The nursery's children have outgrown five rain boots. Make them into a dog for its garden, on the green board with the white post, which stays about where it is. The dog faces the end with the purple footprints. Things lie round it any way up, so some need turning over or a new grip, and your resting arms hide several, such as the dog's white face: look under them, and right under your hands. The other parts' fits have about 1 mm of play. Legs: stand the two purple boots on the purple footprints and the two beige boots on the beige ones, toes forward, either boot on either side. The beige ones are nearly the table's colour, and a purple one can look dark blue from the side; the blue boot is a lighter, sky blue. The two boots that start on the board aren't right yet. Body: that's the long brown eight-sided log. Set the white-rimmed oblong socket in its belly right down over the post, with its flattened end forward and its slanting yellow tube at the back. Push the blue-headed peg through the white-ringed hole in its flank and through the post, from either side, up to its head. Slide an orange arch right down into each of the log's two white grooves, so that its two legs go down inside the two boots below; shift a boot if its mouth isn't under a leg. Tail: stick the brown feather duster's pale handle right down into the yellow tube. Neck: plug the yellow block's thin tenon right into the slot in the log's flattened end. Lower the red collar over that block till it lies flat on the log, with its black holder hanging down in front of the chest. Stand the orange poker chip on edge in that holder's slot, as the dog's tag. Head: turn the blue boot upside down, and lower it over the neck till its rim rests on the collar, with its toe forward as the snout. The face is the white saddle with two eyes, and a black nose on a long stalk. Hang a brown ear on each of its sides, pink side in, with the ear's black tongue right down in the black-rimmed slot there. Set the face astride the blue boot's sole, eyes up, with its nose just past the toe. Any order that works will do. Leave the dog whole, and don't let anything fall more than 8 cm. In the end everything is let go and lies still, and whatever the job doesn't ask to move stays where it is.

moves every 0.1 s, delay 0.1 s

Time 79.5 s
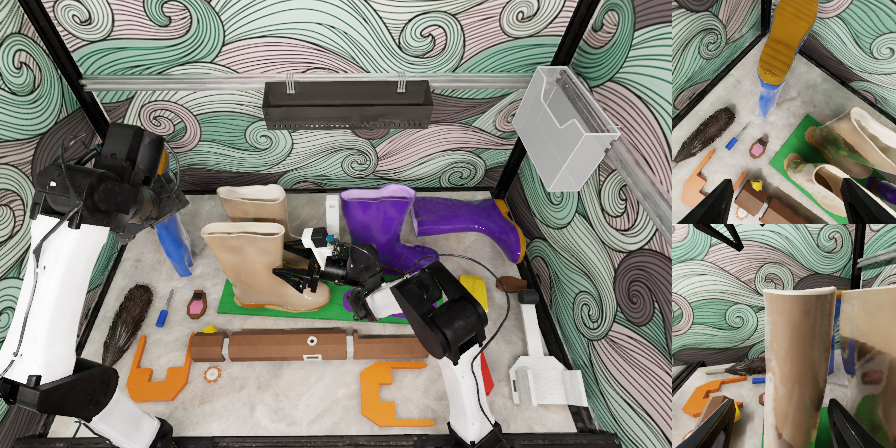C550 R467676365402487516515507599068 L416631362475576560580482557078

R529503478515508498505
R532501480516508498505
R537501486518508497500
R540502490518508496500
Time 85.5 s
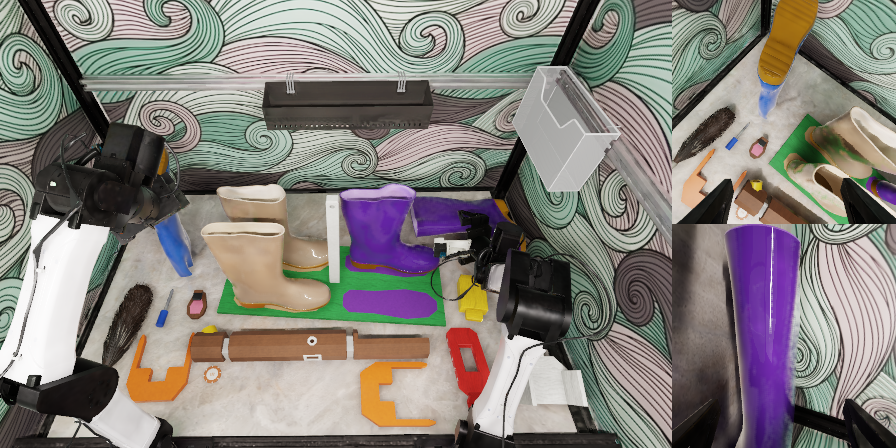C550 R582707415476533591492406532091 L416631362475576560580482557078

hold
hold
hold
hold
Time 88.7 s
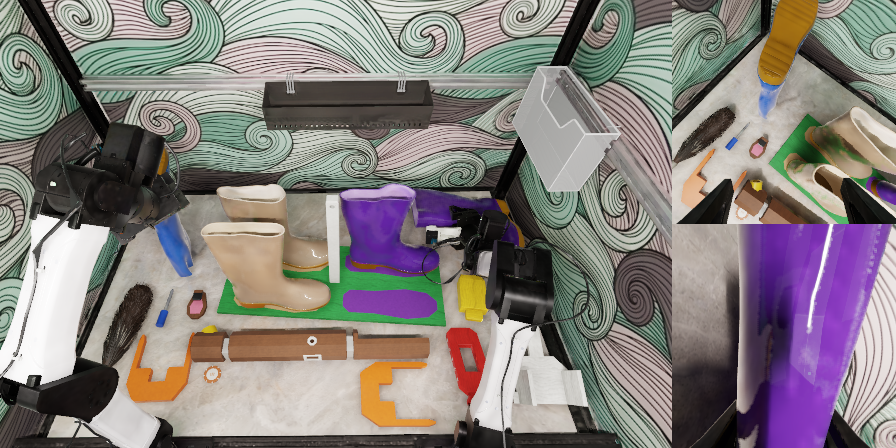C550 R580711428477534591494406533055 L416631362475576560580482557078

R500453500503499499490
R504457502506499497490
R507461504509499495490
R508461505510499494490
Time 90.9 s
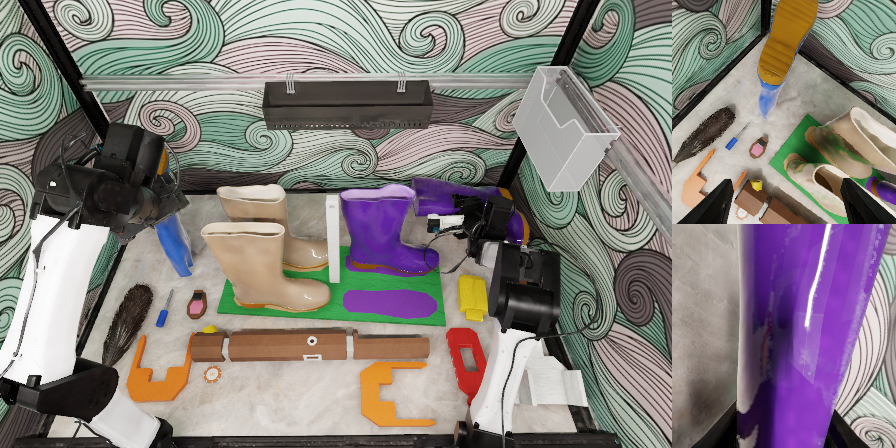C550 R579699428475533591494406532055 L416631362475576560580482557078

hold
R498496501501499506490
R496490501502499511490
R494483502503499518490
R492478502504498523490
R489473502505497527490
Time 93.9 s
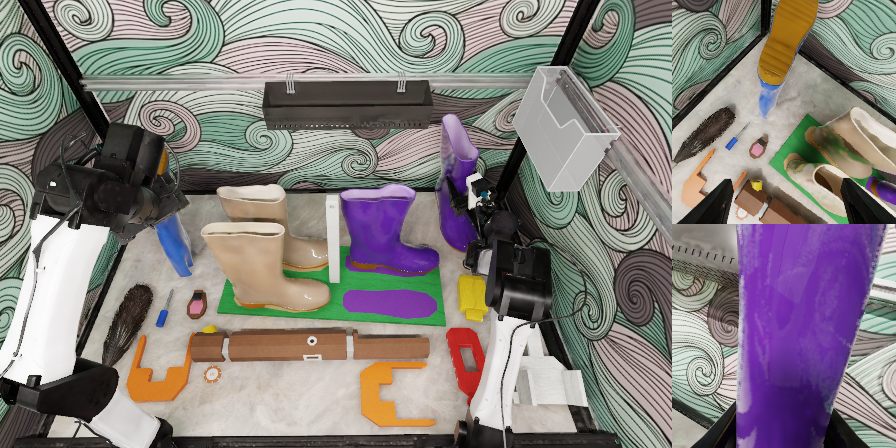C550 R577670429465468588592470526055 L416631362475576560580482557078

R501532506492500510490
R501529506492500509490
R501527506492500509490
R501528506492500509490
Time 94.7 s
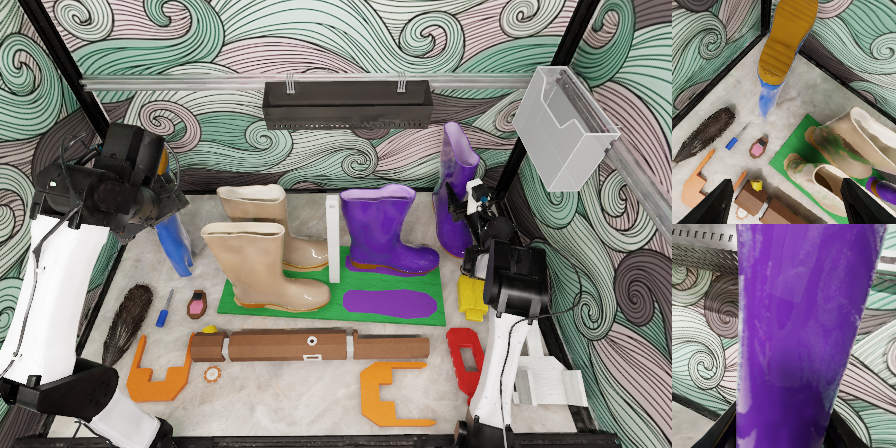C550 R578677430467469590594478527055 L416631362475576560580481557078

R498503501
hold
hold
hold
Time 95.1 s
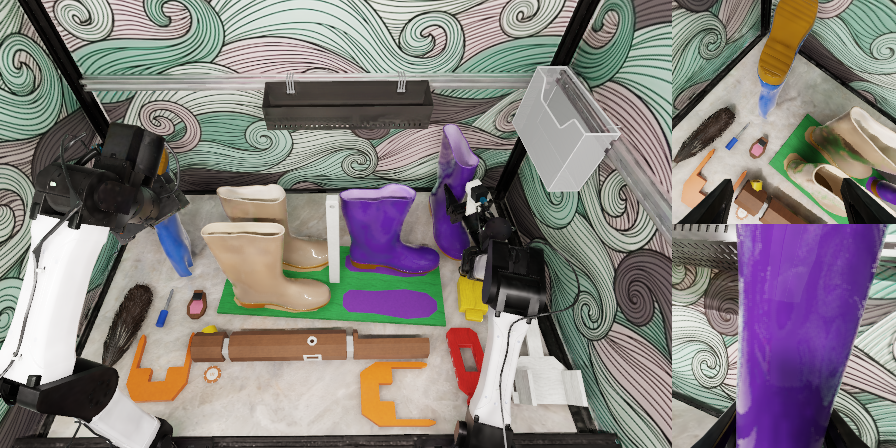C550 R577679430468470590594481528055 L416631362475576560580481557078

hold
hold
hold
hold
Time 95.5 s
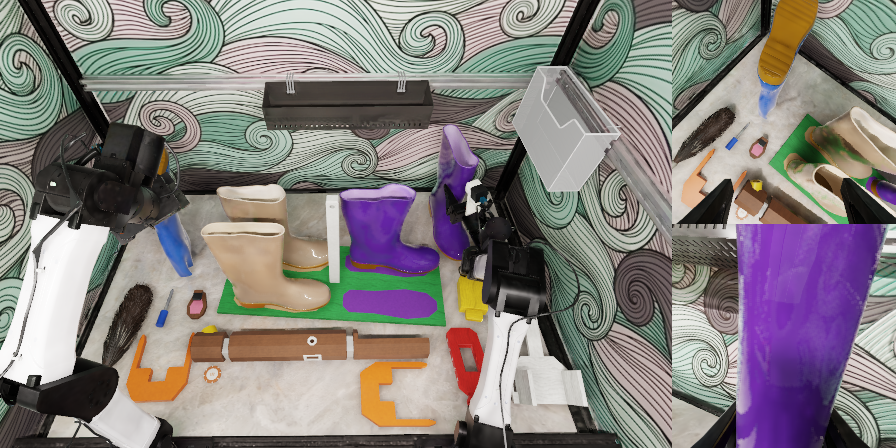C550 R577679431468471590594482528055 L416631362475576560580481557078

hold
R499502499499499499490
R498505499498497499490
R498505499498497499490
R498507498497496499490
R498509498497495499490
R499509498497495499490
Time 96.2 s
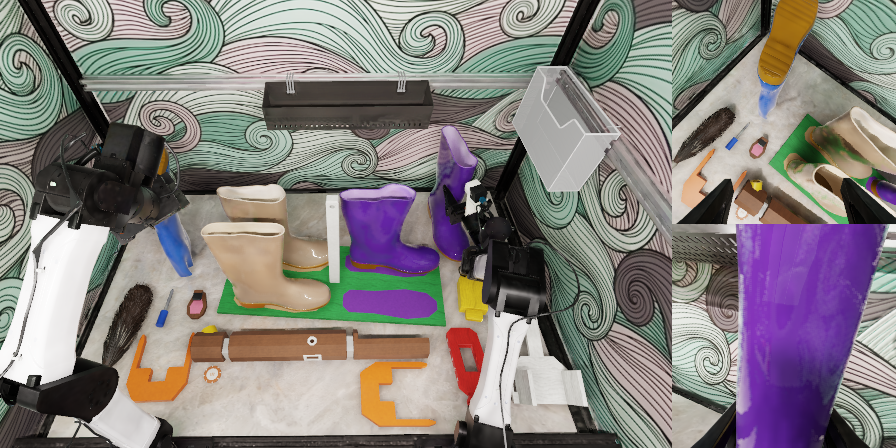C550 R577680431466473590594482529055 L416631362475576560580481557078

R499507498498496499490
R500507499498497500490
R500506499498498500490
R501506499
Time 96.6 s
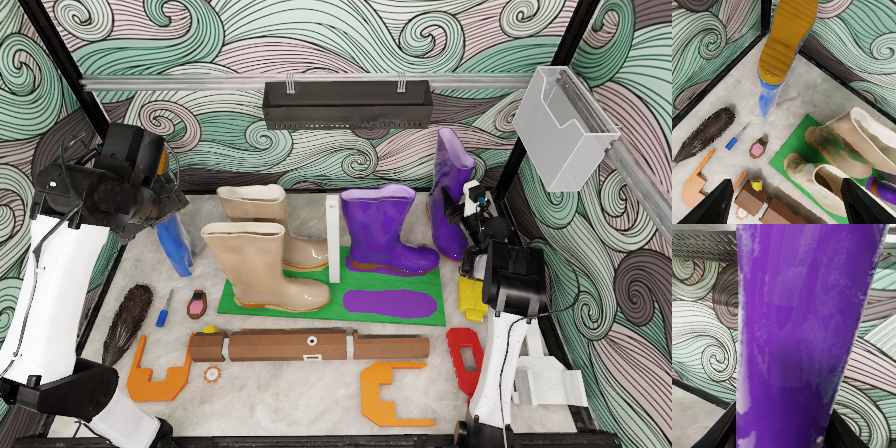C550 R575681430464474589593482532055 L416631362475576560580481557078

R501506499
R501505499
R502504499
R503504499
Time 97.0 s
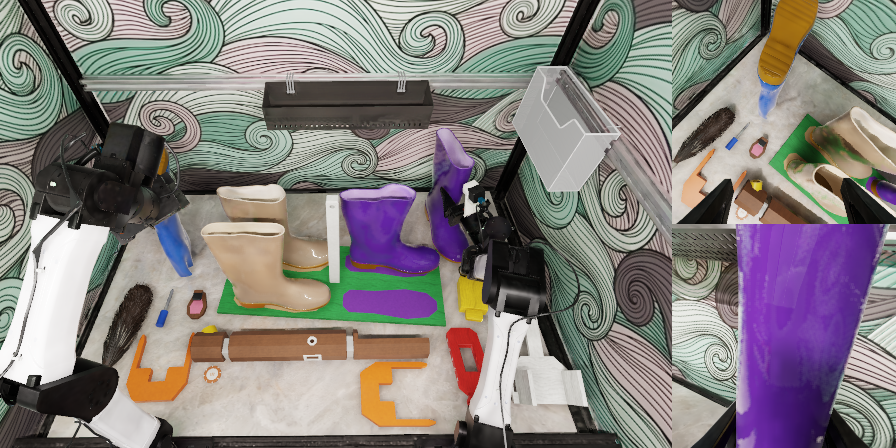C550 R575681430462475589592482534055 L416631362475576560580481557078

R503503500
R501503500
R500503500
R499503500
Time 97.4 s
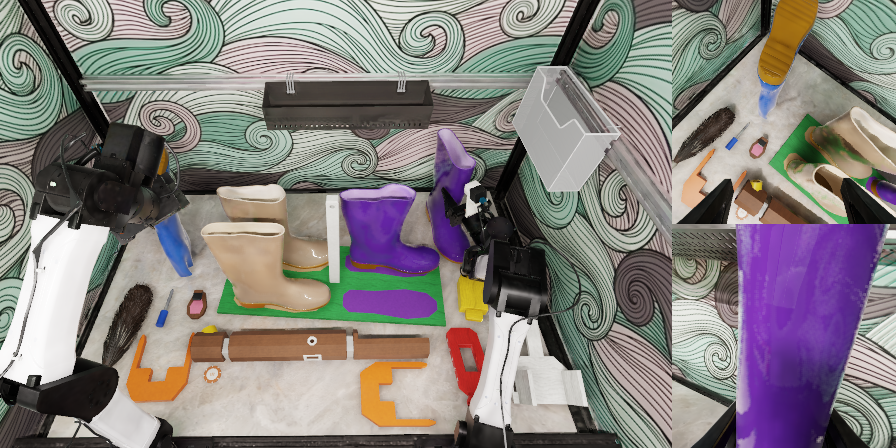C550 R576682430462475589592482534055 L416631362475576560580481557078

R499503500
R499502500
hold
hold
R499502500500500500531
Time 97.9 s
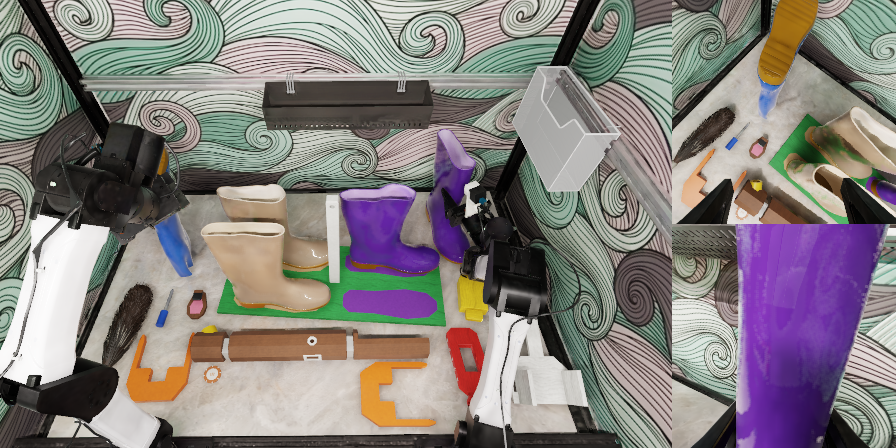C550 R576682430462475589592482534055 L416631362475576560580481557078

R500503500499500500531
R500503500499500500526
R501510503495500501500
R500514504494499502500
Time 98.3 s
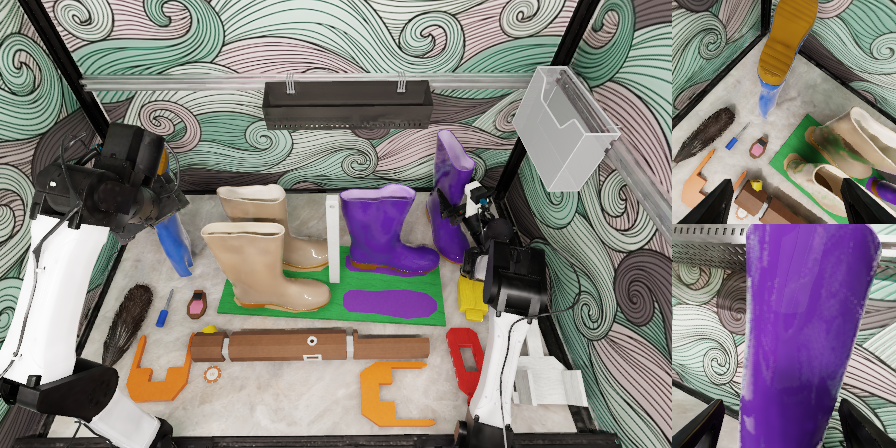C550 R575679429462471588592479533084 L416631362475576560580481557078

R501515504493500502500
R501516505492499502500
R501516505492500502500
R501515505493500502500
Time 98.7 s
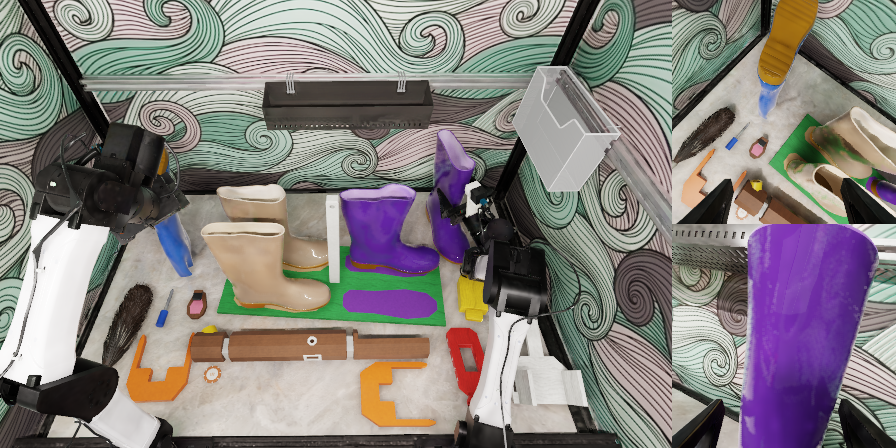C550 R575679429462471588592479533084 L416631362475576560580481557078

R500512503494500501500
R500509502496500501500
R500506501
R500504500
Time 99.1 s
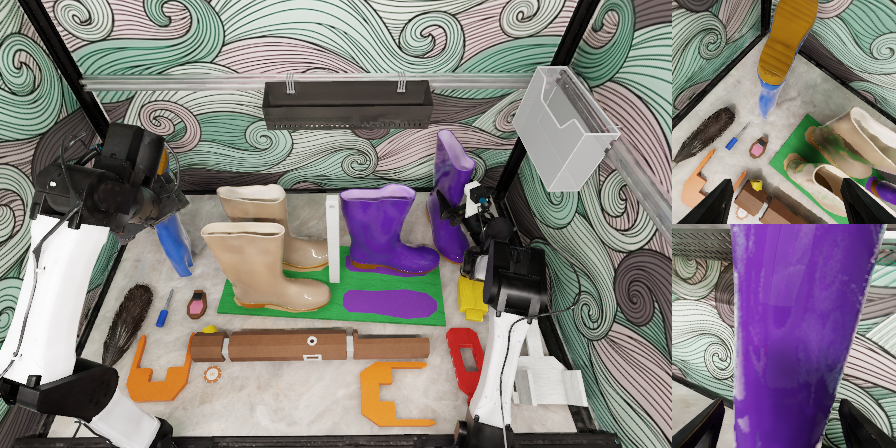C550 R576682430462475589592482534084 L416631362475576560580481557078

R500502500
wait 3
R502497490
R504492481
R506487472
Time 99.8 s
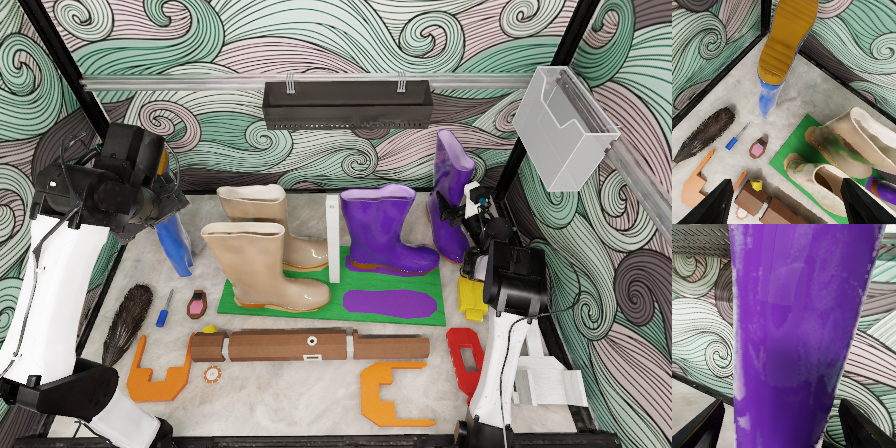C550 R576684429463477590593484534084 L416631362475576560580481557078

R508471468504499499500
R507460472502500497500
R504460478497500496500
R501467480489501495500
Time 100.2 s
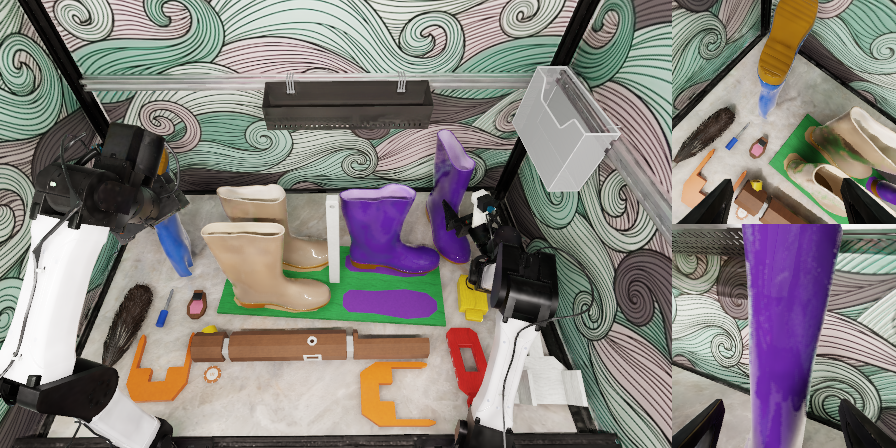C550 R579682421464481591593486533084 L416631362475576560580481557078

R501476481484502495500
R502487482480503495500
R503494484478504496500
R503499487477505496500
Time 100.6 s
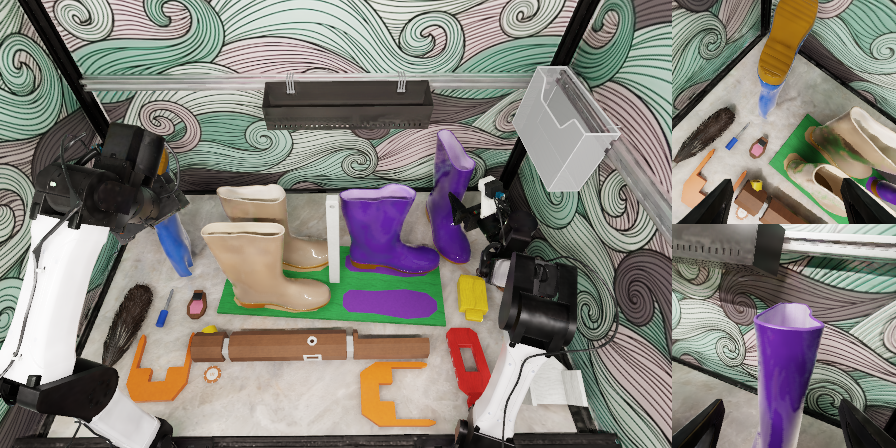C550 R579670416466493594593486533084 L416631362475576560580481557078

R503501489476506497500
R501498494477507497500
R499490498478507496500
R496482501480507495500
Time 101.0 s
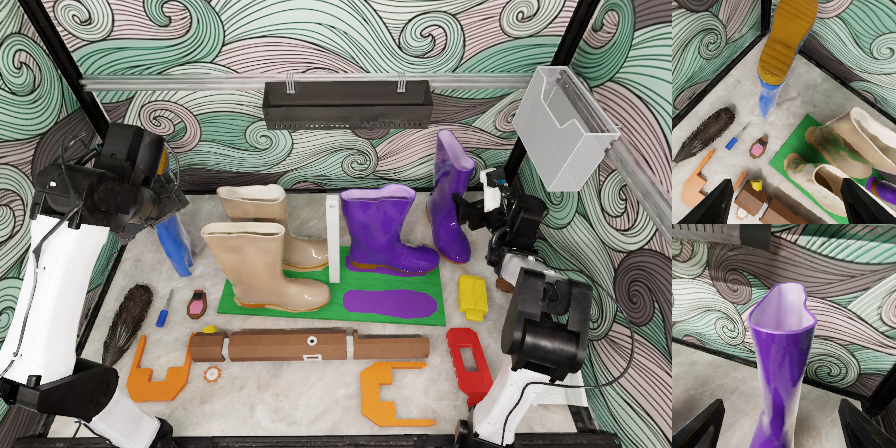C550 R581669414472514595595491530084 L416631362475576560580481557078

R491479502480507495500
R490478503480508495500
R492479503479509496500
R493480502480509496500
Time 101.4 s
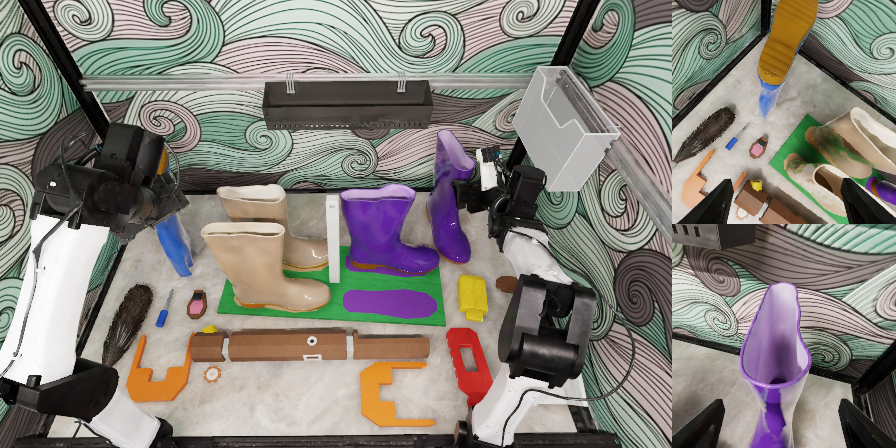C550 R579661417480532593597492524084 L416631362475576560580481557078

R494484502480510496500
R496502500483507497500
R498518498486504498500
R500524495489502499500
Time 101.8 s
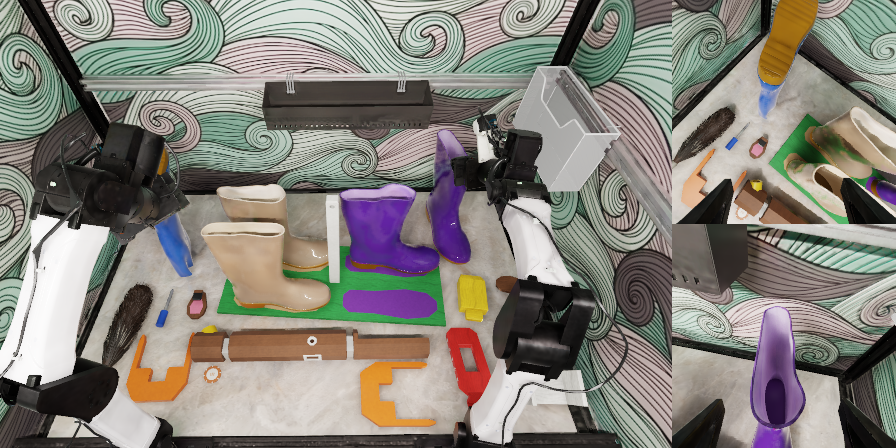C550 R577650419489543590598491517084 L416631362475576560580481557078

R500517498493501500500
R498508500497500500500
R498503501
R498500502
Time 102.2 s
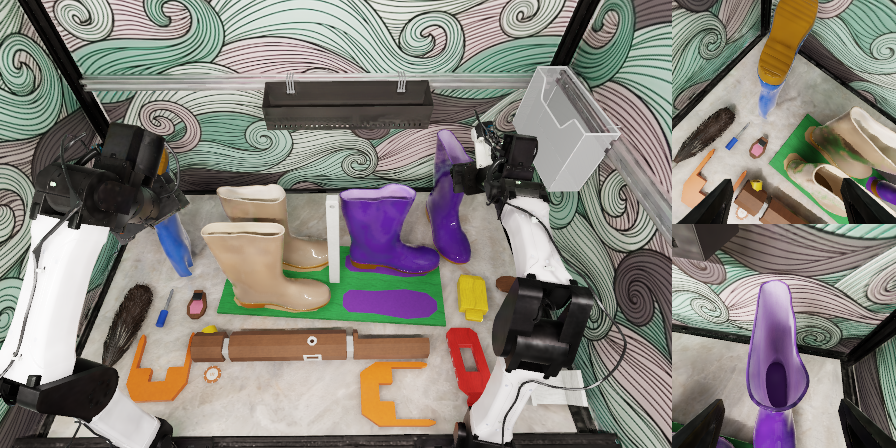C550 R578656417491550586599492515084 L416631362475576560580481557078

R497499502
R498499502
R498497502
R498497501
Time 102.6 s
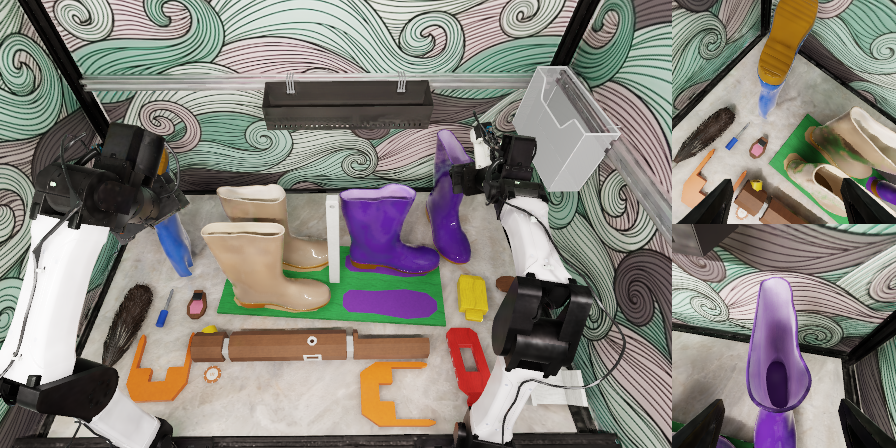C550 R577657418491551586599492515084 L416631362475576560580481557078

R499496501
R499496501
R500497501
R500498500
hold
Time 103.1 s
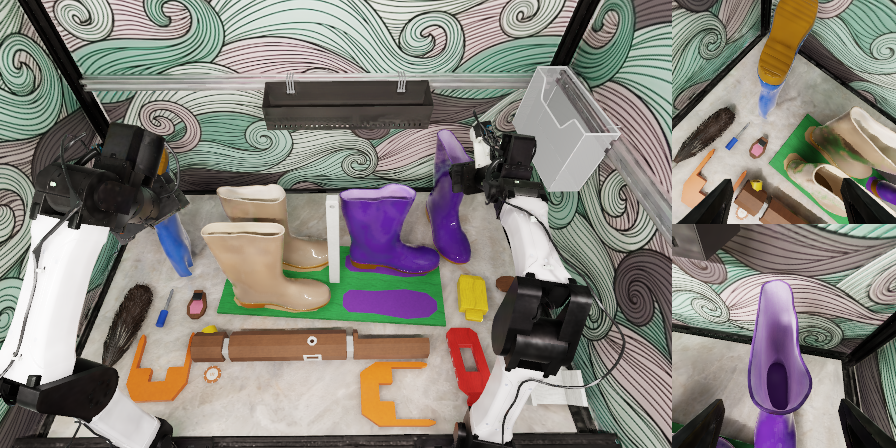C550 R577656418491550586598492516084 L416631362475576560580481557078

hold
R498505512
R496511524500498499500
R495515529
R496516527
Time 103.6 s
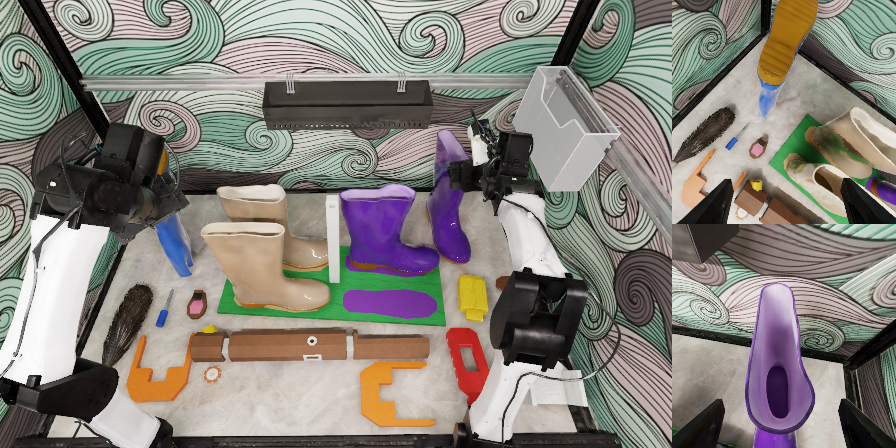C550 R576658422490550586598492517084 L416631362475576560580481557078

R498512520
R499505518
R501500513503501499500
R501499509
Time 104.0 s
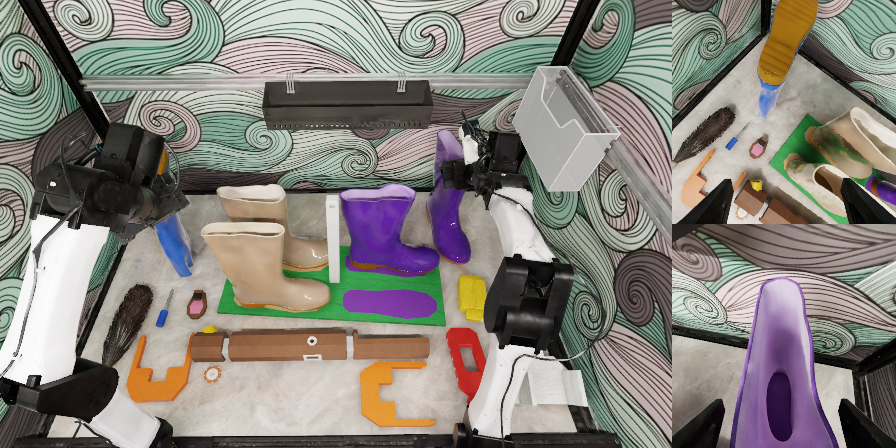C550 R575663429488552585598492518084 L416631362475576560580481557078

R501499506502501500492
R502499506502501500492
R502499505501501500487
R501499504501501500491
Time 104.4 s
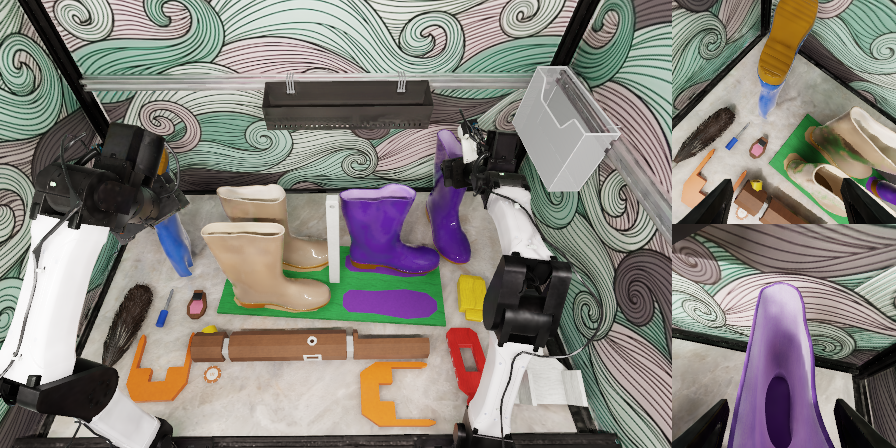C550 R575663430488551585598492518075 L416631362475576560580481557078

R501499503501501500495
R501500502
R501500502
R501500502
